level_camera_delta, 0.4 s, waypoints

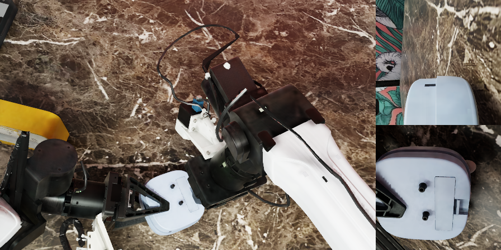R 21 656 102, -38 90 -21, 82 43 37, 11. L -49 710 88, 94 32 -9, -33 93 -15, 38. Camera 754, 0 95 31, 100 0 0

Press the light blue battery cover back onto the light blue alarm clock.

R500488502504499501499 L498506500498499503484
